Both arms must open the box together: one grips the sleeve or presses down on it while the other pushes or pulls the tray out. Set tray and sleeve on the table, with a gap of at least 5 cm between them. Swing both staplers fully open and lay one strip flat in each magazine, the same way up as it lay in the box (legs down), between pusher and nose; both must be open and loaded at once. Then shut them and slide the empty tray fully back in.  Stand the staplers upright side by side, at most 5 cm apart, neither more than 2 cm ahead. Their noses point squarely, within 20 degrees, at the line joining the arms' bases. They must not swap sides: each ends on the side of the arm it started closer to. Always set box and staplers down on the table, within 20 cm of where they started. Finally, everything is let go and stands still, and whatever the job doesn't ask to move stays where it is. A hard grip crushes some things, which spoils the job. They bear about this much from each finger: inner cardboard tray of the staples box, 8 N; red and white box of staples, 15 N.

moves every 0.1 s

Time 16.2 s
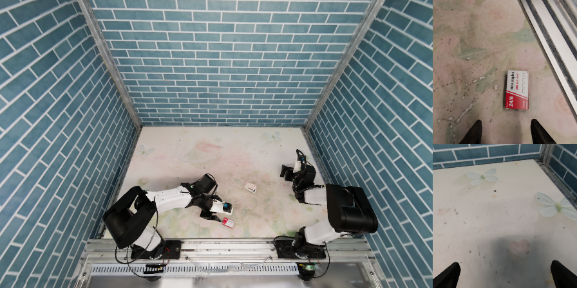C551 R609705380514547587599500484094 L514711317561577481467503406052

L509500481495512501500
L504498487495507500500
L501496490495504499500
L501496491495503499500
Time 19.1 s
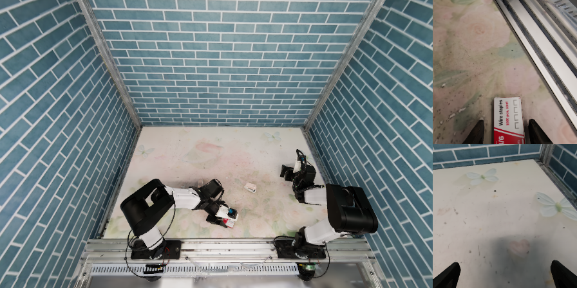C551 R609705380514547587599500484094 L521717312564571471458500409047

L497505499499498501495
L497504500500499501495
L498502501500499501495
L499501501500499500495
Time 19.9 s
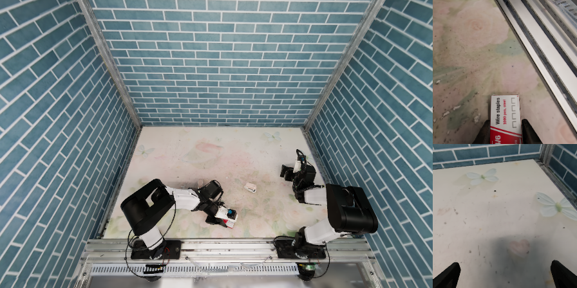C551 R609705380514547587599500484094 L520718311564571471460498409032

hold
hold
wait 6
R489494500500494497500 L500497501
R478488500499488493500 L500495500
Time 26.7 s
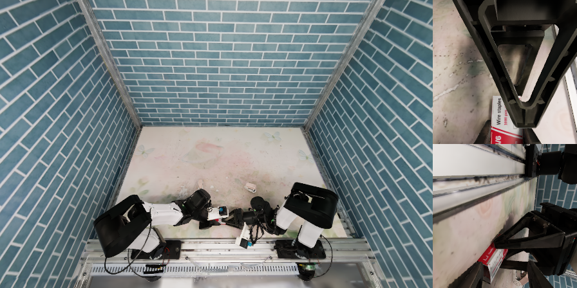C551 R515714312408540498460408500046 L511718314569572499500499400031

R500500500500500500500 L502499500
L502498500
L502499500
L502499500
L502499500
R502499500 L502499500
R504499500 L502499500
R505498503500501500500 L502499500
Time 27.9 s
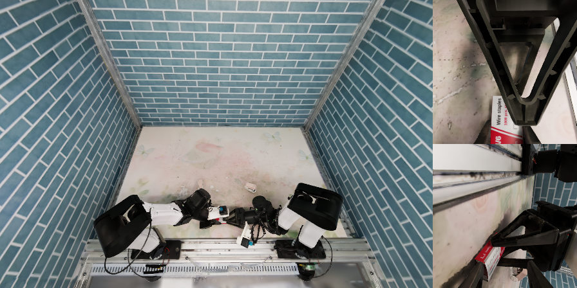C551 R516712313408538499462408499046 L512717315570571500500500400031

R503503504 L498502498
R503504503 L498502498
R503504503 L499502498
R503504503 L498502499
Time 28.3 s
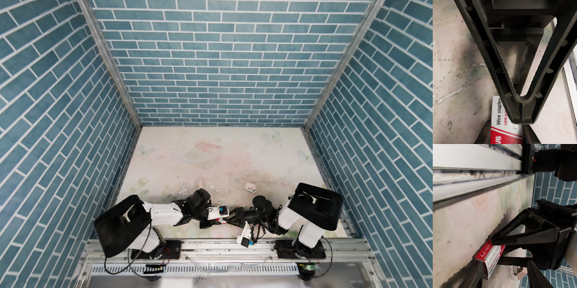C551 R516712313408538500462408499046 L512717315570571500500500400031

R502503502 L498502499
R501503501 L498502499
R501502500 L499502498
L499501498
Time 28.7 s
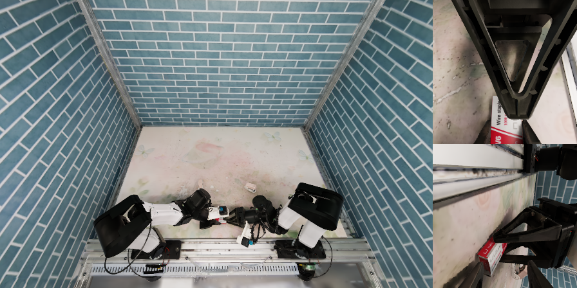C551 R517713314408539500461408500046 L511718314570572500500500400031

hold
hold
hold
hold
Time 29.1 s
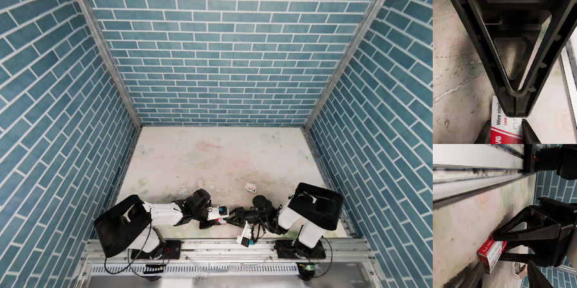C551 R517713314408539500461408500046 L511718314569572499500499400031

hold
R498500500
R496499500
R493499501
R490499502
R490498502
R489499502
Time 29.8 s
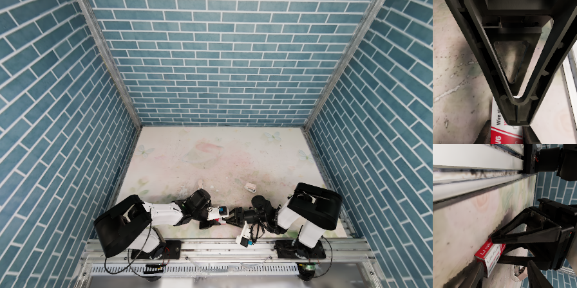C551 R516713313408539500461408500046 L511718314569572499500499400031

R489499503
R488499503
R488499504
R490498504
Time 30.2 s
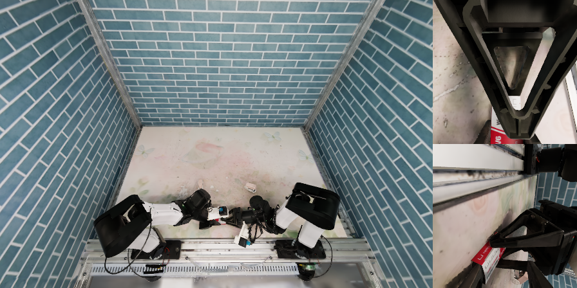C551 R514713313408540499460408500046 L511718314569572499500499400031

R492498504
R494497503
R494497503
R494497503
R494497503
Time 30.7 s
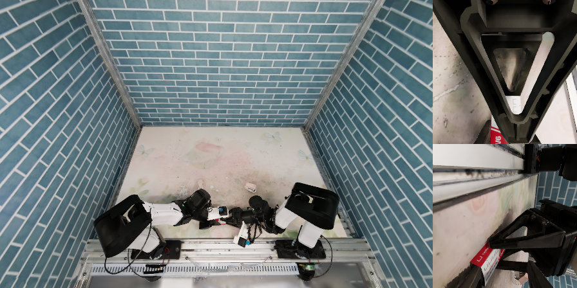C551 R513713314408540500460408500046 L511718314569572499500499400031

R494497503
R496497502
R497497502
R498498501
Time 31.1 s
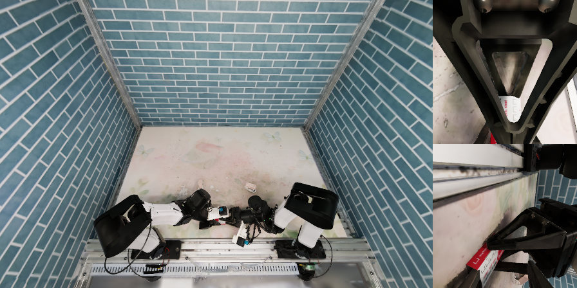C551 R513713314408540501460408501046 L511718314569572499500499400031

R499498501
R499498501
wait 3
R504498500
R509498500
R517498500
R525498498
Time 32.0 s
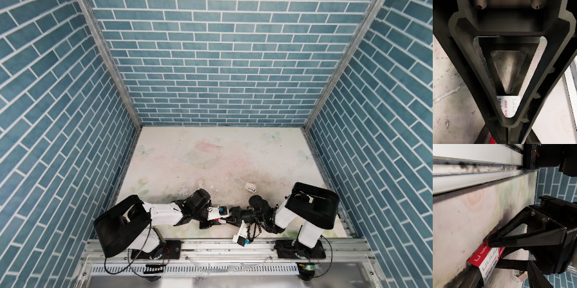C551 R514713315408540502460408502046 L511718314570572499500499400031

R521495496489504500500
R512492494477509499500
R505494493466513497500
R505500493459516494500
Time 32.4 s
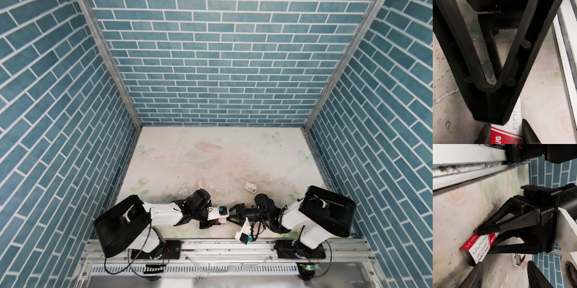C551 R517708316407537504464409520046 L511718314570572499500500400031

R505508494456518492500 L499501500500500501517
R505510496455520491500 L499501500500500501517
R506512497454521491500 L492501500500500495509
R505512497454521491500 L484501500500500488500
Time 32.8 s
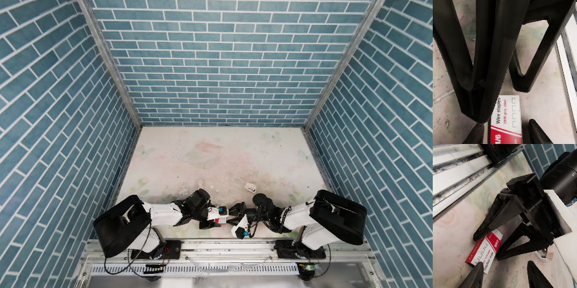C551 R517708315410543505469426560046 L510718314571570499500499400047

R505513497454522492500 L480501499500500485500
R504513497455522492500 L484498498501501484500
R504514497455522492500 L490498497501503488500
R504513498456521493500 L493498496501503490500
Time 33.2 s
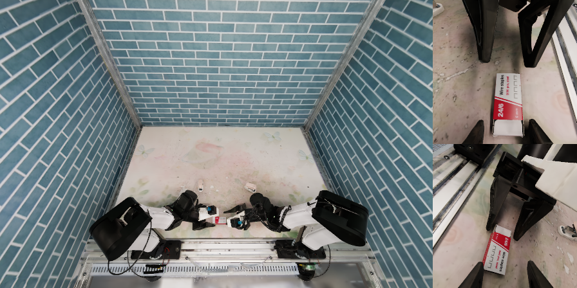C551 R517710315413549504481459589046 L504718315580560501503498400047

R503513497460519494500 L497498497501503494500
R504516496464517494500 L500499497501503496500
R505516496470513494500 L501499498501503498500
R504514496476510495500
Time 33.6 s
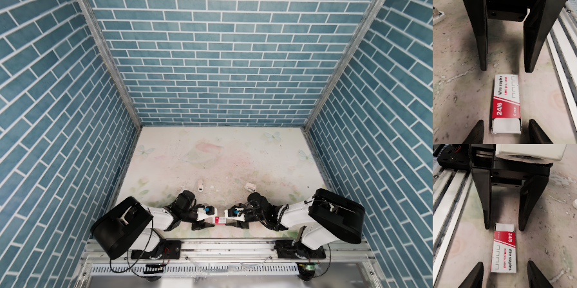C551 R517713315415552503495487599046 L504717314583556500501499400047

R503509497484506497500 L499502499
R503507496490503498500 L499502499
R503505496494501498500 L499502499
R503503496496500499500
